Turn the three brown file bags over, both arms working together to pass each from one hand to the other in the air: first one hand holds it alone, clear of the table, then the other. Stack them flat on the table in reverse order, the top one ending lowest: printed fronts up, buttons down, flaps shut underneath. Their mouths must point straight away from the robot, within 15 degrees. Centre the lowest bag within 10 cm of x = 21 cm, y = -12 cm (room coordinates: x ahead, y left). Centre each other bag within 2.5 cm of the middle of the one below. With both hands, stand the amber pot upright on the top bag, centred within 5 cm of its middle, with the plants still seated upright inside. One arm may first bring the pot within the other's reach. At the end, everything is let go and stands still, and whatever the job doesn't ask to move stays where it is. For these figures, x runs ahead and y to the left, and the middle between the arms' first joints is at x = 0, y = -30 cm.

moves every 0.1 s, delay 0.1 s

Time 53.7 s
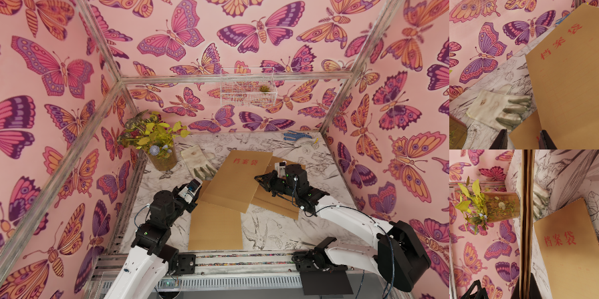C550 R531678354426541554535591479003 L468662341545529585579531447030

R468492477514480515497 L480511488472480482500
R466501478511480513497 L489514491480487489500
R465506476510479513497 L493513495486492494500
R465510476508479512497 L496511497491495497500
R467512476507479512497 L497507499494497499500
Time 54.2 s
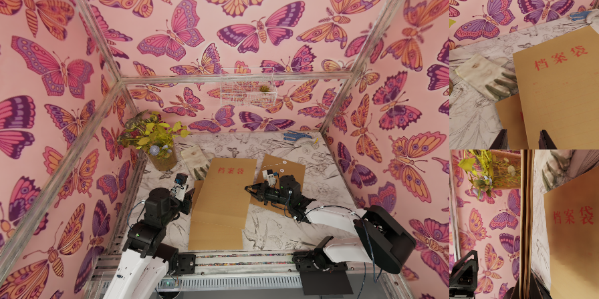C550 R520686346412528537527596492003 L462664338537542583591503458030

R470511479506482511497 L498504500496498499500
R474512481505484509497 L498503500497498499500
R481509485503488507497 L498502501
R486507488501491505497
R491498493501494505497
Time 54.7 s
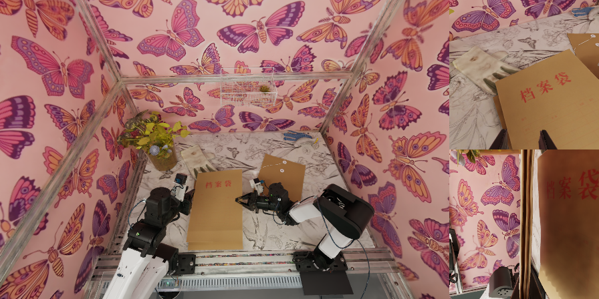C550 R511699339405525521525597496003 L462665337536545582592500460030

R494494495502495504497
R496491497502496504497
R496491497501497504497
R497492498501497503497
R497493498501497503497
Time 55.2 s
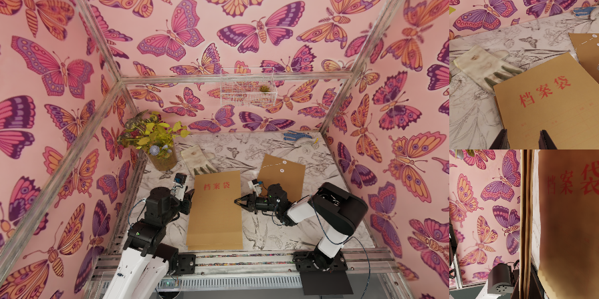C550 R510699338405524518523597497003 L462665338535545582592500461030

R497494498500498503497
R498495500
R498497501
hold
hold
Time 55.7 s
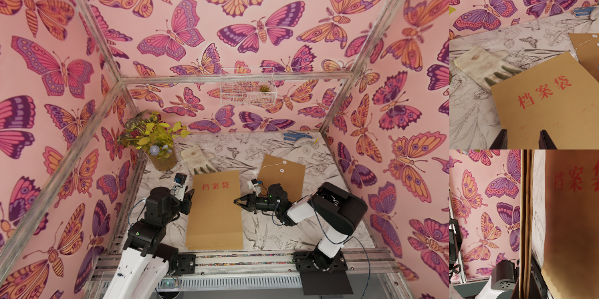C550 R509698337404521516521598498003 L462665338535545582592500461030

hold
hold
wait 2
R500506499500500499498
R500511498500500498498
R500516497
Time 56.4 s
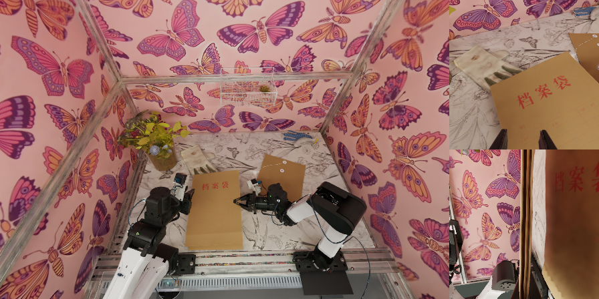C550 R509698338404521516521598497003 L462665338535545582592500461030

R500518497501500497497
R500517498502500497498
R500516499503501496498
R501512500503501497497
R501510500503501497498
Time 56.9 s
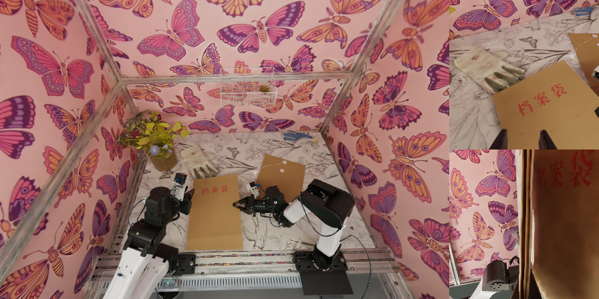C550 R508705337404525515524597496003 L462665338535545582592500461030

R501506501503501498517
R501504501503501498517
R501503501502501499513
R501503501
R502503501
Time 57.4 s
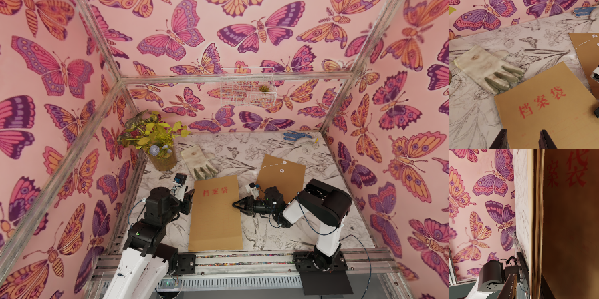C550 R508706336404525515525597497019 L462665338535545582592500461030

R502503501
R502510501501502495500
R502516500501501492500
R504527499500501487500
R505536499499501483500
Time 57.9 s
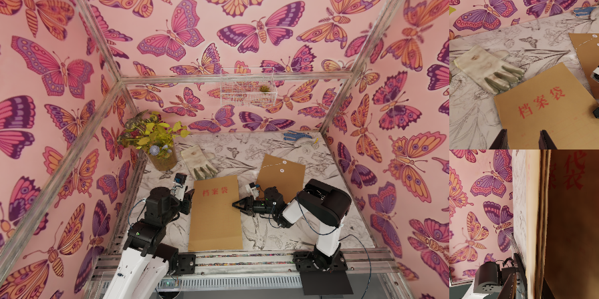C550 R508708337405527516527596500019 L462665338535545582592500461030

R506537499498501481500
R508536498497500481500
R514527498497500484500
R520518497497500487500
R527510497498500491500
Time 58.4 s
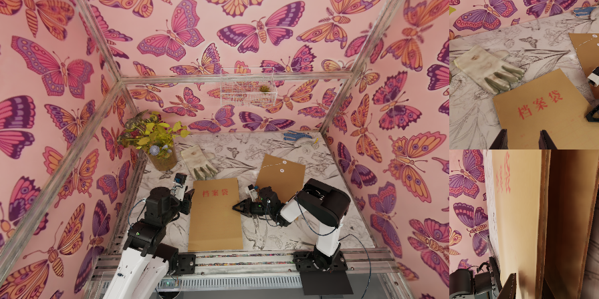C550 R509717337411543516544590500019 L462665338535545582592500461030

R532503498498501494500
R536498496498500495500
R534494493497499497500
R523495491497497498500
R514500489496497498500
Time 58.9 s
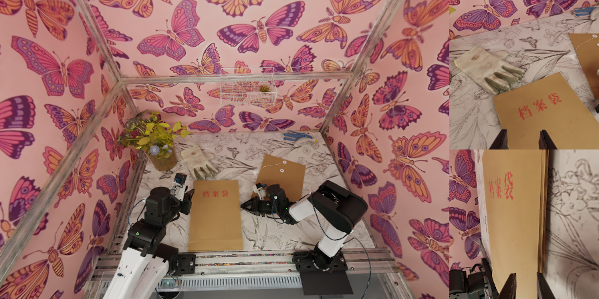C550 R519715339414547520548588501019 L462665338535545582592500461030

R508507487495497497500
R507507488495498498500
R506505489495498498500
R506504490495498499500
R505503492496499499500
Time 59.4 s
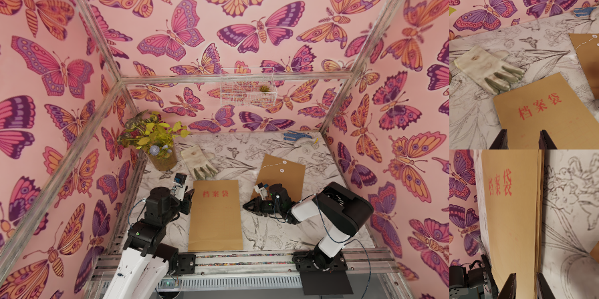C550 R521715338414548518549587500019 L462665338535545582592500461030

R503501496
R502501498
hold
hold
hold
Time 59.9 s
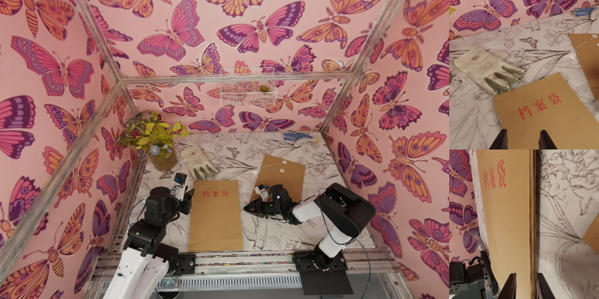C550 R522716336415550515550586498019 L462665338535545582592500461030

R506488503501501498492 L518504496498499495500
R512477505501501496492 L536508492496497489500
R517468508502501493484 L559514487493494482500
R518468510502501490488 L564522488489487477500
R517481512503498483500 L569526491485480473506
R517493514504496477500 L572523493485476469506
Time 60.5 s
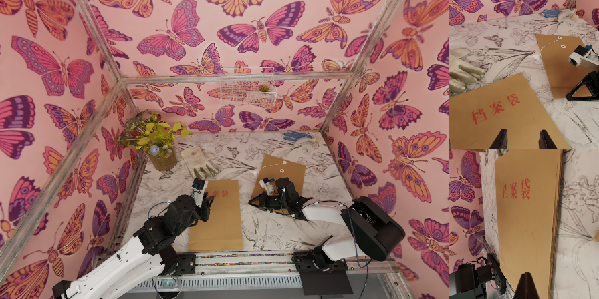C550 R526705339416550520552586501000 L481667331548544575587487452030

R517502522510491469500 L580519492485475465505
R517504528515487464500 L586514490484476461500
R518507534518480460500 L591507489484477457500
R519511535518476457500 L596500488483478454500
R521515533515473457500 L593500487483480454500
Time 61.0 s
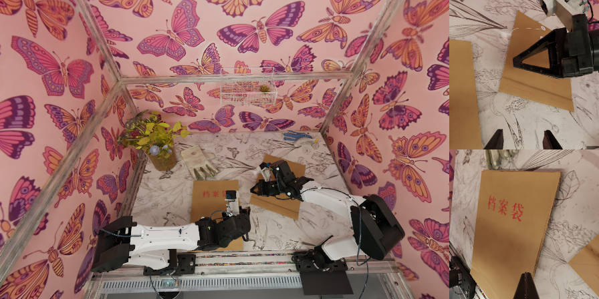C550 R529696352433571523575562525000 L520684324548548573584450479036

R522515529513472459500 L589507485481483457500
R522520526508472462500 L576513486481485462506
R523525524505473464500 L567517487482487466506
R522534523501473466500 L551519489484488471505
R522541522499473468500 L539522491485489475500
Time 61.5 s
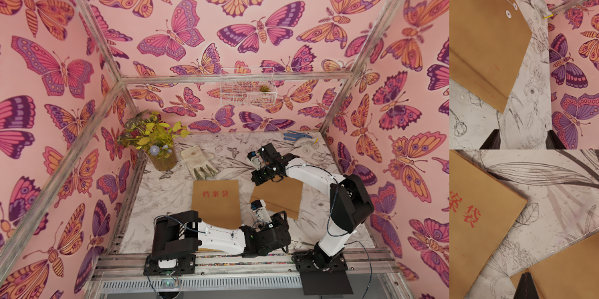C550 R532699367461590519578522558000 L555691319556540573553415506042

R520543521497474472500 L524528497488488479500
R519543519496475475500 L515532503489488481500
R516535514496480480500 L508537509491486483500
R513528510496484484500 L506539513493485484500
R510517504497490489500 L504532514495486487500
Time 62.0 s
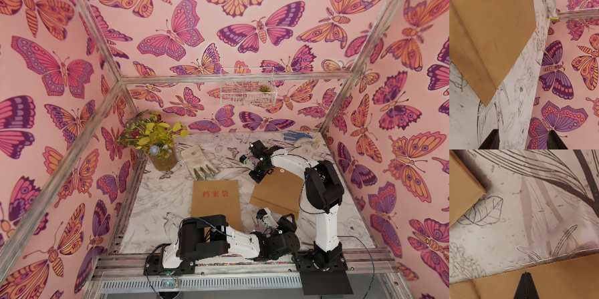C550 R536713376482598510562503579000 L566702319556536575527407524043

R508510501498494492500 L502525513496488490500
R507508499498497494500 L498514511498491493500
R505507499498499495500 L497508507499494496500
R504507500498500496500 L496508504500496500500
R504507500498500496500 L495511502500497502500
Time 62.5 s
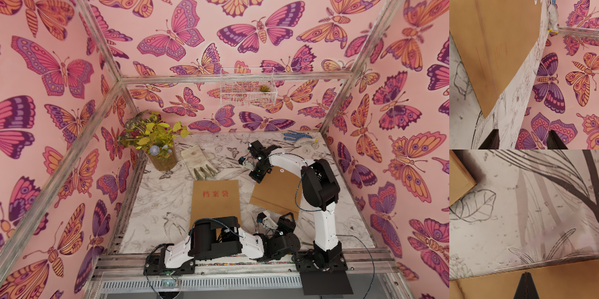C550 R537715377487599509557500582000 L568707322553531579512405530043

R503507500498500497500 L495512501500498503500
R502506499498500497500 L495513501500498504500
R501503499 L495512501500498504500
L496510500500499504500
L497506500
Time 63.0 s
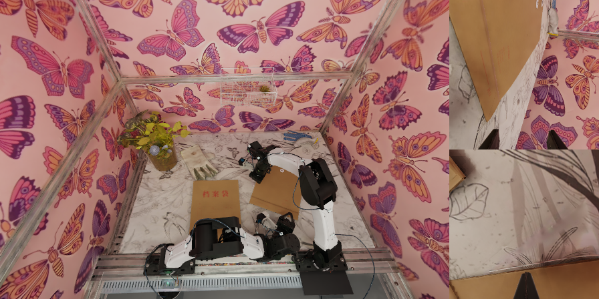C550 R538717377490599507557500582000 L567709322551532580512405530043

L499503500
L499502499
hold
hold
hold
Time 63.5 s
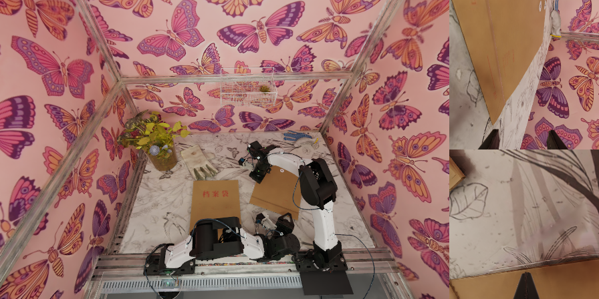C550 R538716377491599507557499582000 L567710322550533580514406530043

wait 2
R502502499 L501501500
R503505498 L501503501
R504509496 L502505502
R505512495 L502506503
R504513495 L503506504500499498500
R503511498 L503504504
R502509500 L503502505
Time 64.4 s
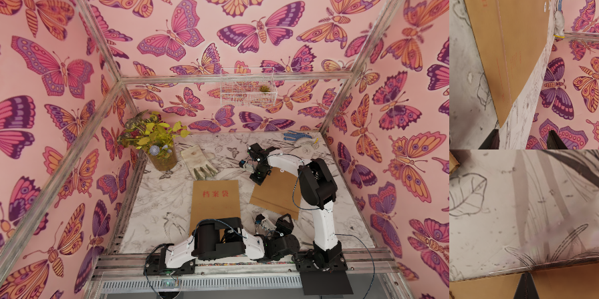C550 R539719376491599506557500582000 L567713322549534580516406530043

R502509499 L502501505
R503510497 L503501506
R504511496 L503501505
R505510495 L502501505
R504507496 L502500504
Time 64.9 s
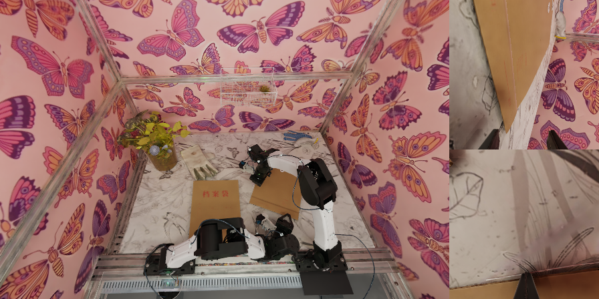C550 R539721375491599507557500582000 L567715323549534580515406530043

R504507496 L502498503
R504506496 L502498503
R505506496 L502498502
R505506496 L502498502
R504506496 L501498502
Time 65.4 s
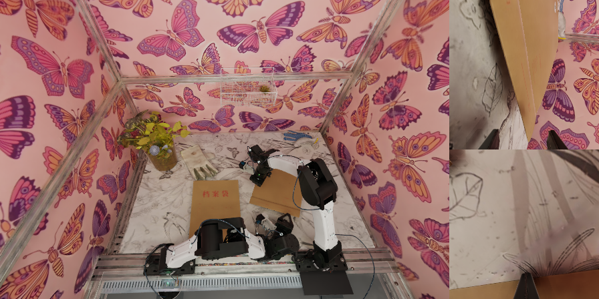C550 R539721375490599508557499583000 L567715324549533581514406530043

R504506496
R504506496
R504506496
R504506496
R504506496
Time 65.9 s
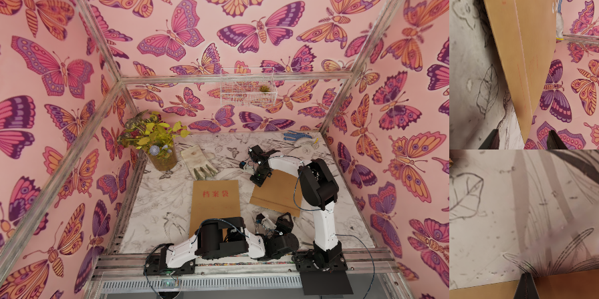C550 R539721375489599509556499583000 L568714324549532581512405530043

R504506496
R504506496
R504506496 L504503506500499501500
R504506496 L507505513500498501500
R504506496 L511508520500496501500
R504506496 L512510525500495502500
R504506496 L510509521500496502500
R504506496 L507508516499496503500
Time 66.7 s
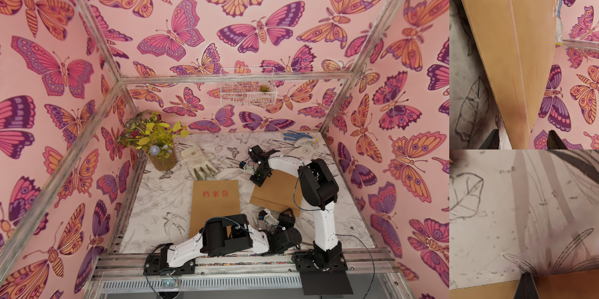C550 R539721375489599509556499583000 L572716331546531583509405530043

R504506496 L503506508499498503500
R504506496 L501504503
R504506496 L499504500
R504506496 L499504500
R504506496 L499504500
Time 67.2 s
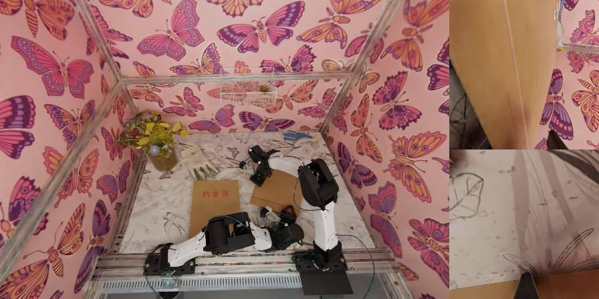C550 R539721375489599509556499583000 L573717334544532584510405531043

R504506496 L499503500
R504506496 L500503500
R504506496
R504506496
R504506496
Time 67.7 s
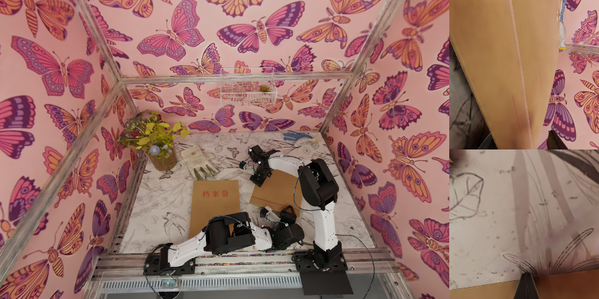C550 R539721375489599509556499583000 L573718334544533584511406532043

R504506496
R504506496
R504506496
R502501500499500501500 L500499500501500500460
R499497505501501504500 L500499500500500500460
R495485511503500506500 L500499500500500500478
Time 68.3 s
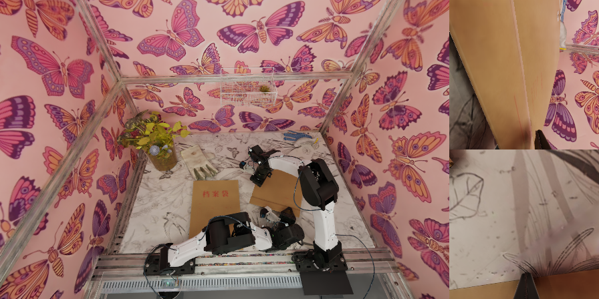C550 R539720376489599509556499583000 L573718334543533584510406532017

R500500500500500500500 L500500500500500500489
R500500500 L500500500500500500490
L500500500500500500490
hold
hold
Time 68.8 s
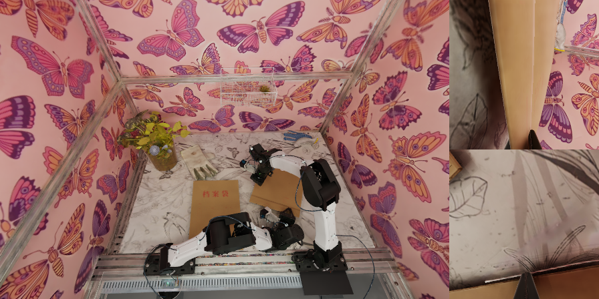C550 R539719376487599509557500582000 L573718334543533584507406533010

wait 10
R496489506502500502500
R492477512504500505500
R491462514506500506500 L498494500502501500491
R490450516507500507500 L496487499503501497491
R496433510510506511500 L491473499506501493492
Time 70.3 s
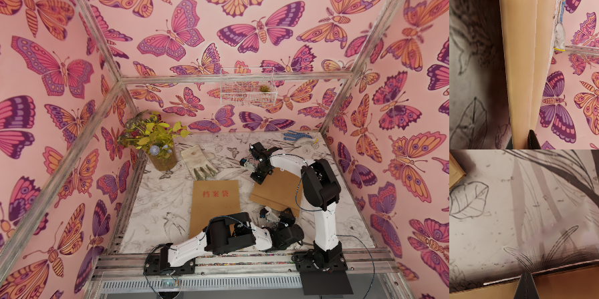C550 R539716377486599510557500582000 L573718334543532585511405530009

R503419502512512515500 L485463498507502489493
R517405490514523519500 L480457498508503489494
R526402482515532522500 L479455498508503488495
R530413479513535524500 L474461500510505496500
R528423482513534526500 L471461504513506502500
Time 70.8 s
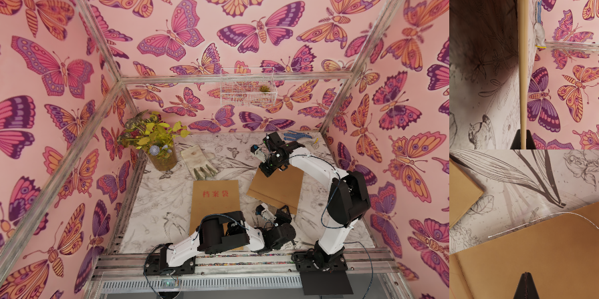C550 R546689375475592529574498568000 L566708334547522586511402519003

R523440487510531528514 L465458511522509516500
R520452489507529529510 L462454515529511525498
R517459491504530533517 L459453517535513532498
R515461492502532537508 L459453515538515536498
R513461492499533540515 L456456514540515539498
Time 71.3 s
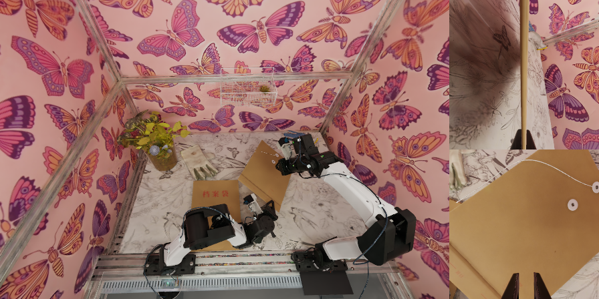C550 R559672367466581548593520532017 L548704340550520584549414491003

R510461493498534542511 L454459514540515540498
R505464494496531540516 L448460515543515544498
R501468493494528538511 L443461517545516547498
R492472493493524534505 L440461517548517550498
R485476492493522531500 L439462517549518552498
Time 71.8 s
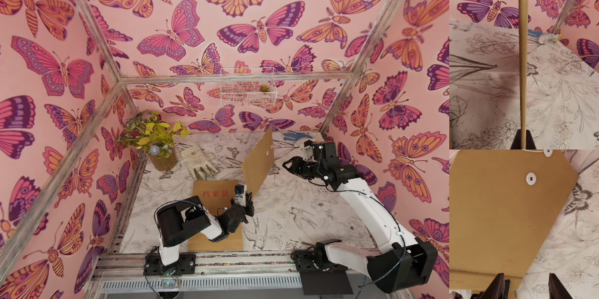C550 R566665362457569558581558490039 L523697349552520583585475453003

R474478491493519528500 L443464515549519551498
R466479491493517527500 L447465513548520550498
R463479493493516524500 L456469509543519546498
R466480495494516522500 L464472505539519541498
R473480498497515517500 L478476500531517531498
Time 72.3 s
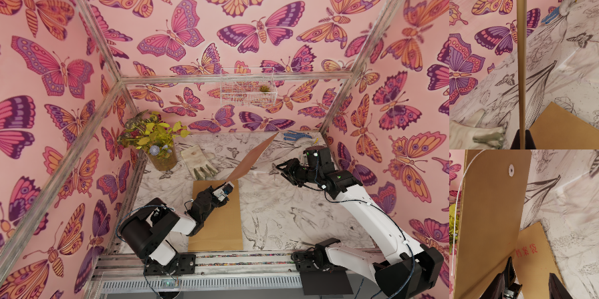C550 R555664356449566556557574464040 L496690359552519583563557447003

R480481501499513514500 L487480497525515522498
R490481504502510510500 L498483494517512511498
R496482506504507507500 L504482492512509503498
R498482506505505505500 L505480493509506497498
R498483505505503504500 L504479494508504494498
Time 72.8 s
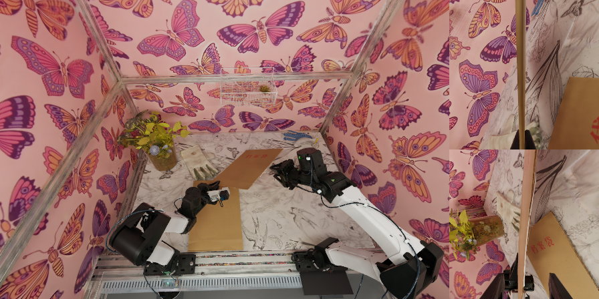C550 R549664355449564557544577453040 L490690360557521579535581453003

R497483504506502503500 L502478496507502493498
R497483504506501503500 L501478496507501492498
R497484503506501503500 L501477498507501492498
R499486503505500502500 L502479500506500492498
R499489502503500501500 L502484501504500494498
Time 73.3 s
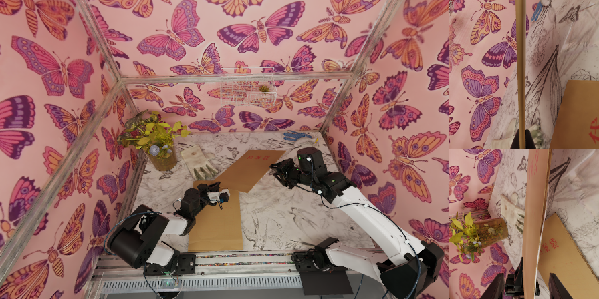C550 R548662356449562559542578454040 L491688358560518578535582455003

R499493501 L501489501503499496498
R499495501 L500493501502500498498
R499497500 L500497501
hold
hold
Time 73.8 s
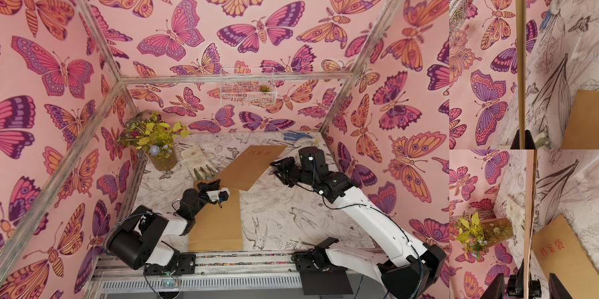C550 R548659356448560561541580456040 L491684358561512579539582458003

R500503499
R501503499
R501503499
R501504499
R500503500
R500502500
hold
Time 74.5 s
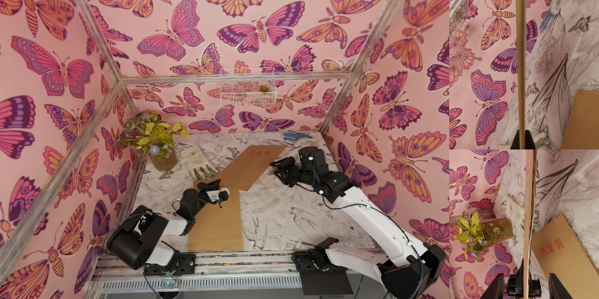C550 R548659356448560561541580456040 L491684359561512579539582458003

hold
hold
hold
hold
hold
hold
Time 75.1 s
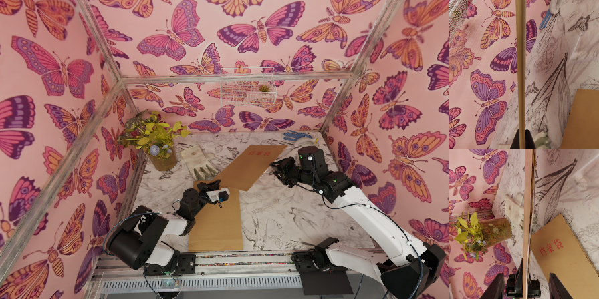C550 R548659356448561560541580456040 L491684359561512579538582457003

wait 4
R495502510502500503500
R490505519503500505500
R485514528503500505500
R483522531501499506500
R487526526499500505500
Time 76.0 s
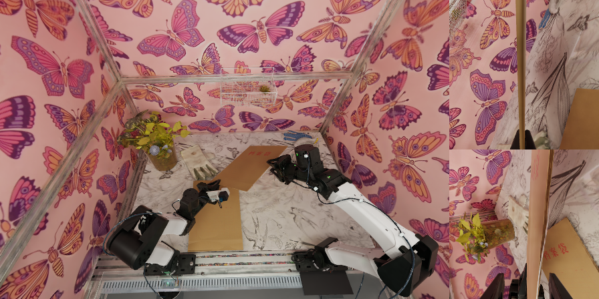C550 R545661361447559561541581457040 L491685359561513579538582457003

R491523520498500504500
R495514511499501503500
R498508505
R500506502499501502460
R501506500499501502460
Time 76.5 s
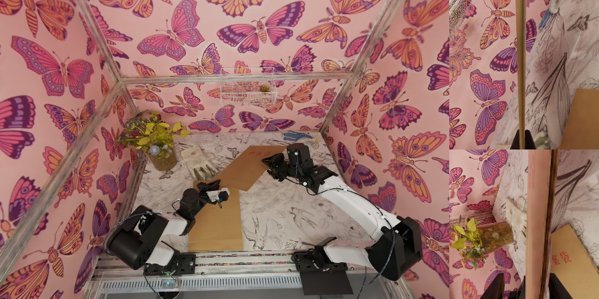C550 R542667367446559560540581456028 L491684359561513579538582457003

R501507500498501502483
R500506500 L501502498
R500506500 L501502498
R500506500 L501502498
R500504500 L501501499500500500528
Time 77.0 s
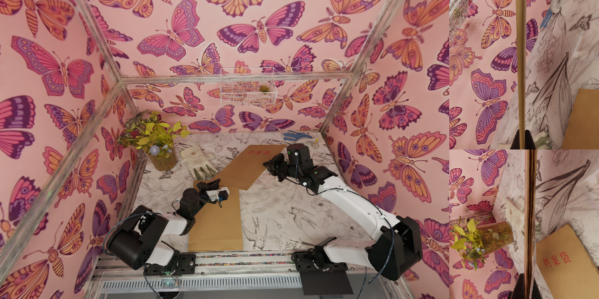C550 R542668367446559560539581456003 L491684359560512579539582458003

R500502500 L500500499500500500528
L500500499500500499519
hold
hold
hold
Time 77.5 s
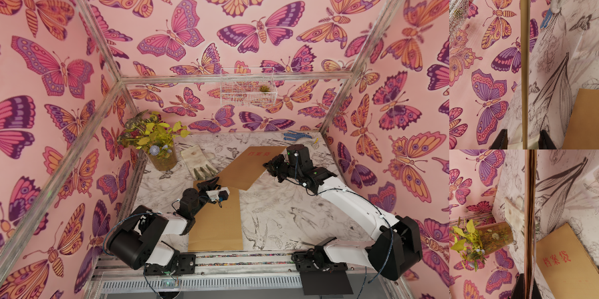C550 R542669367446560559538580454003 L491684359560512579539582458029

L494501491496499500500
L488500482494499500500
L479499472489498499500
L473504466483498499500
R495496499505497501497 L471509469475495496500
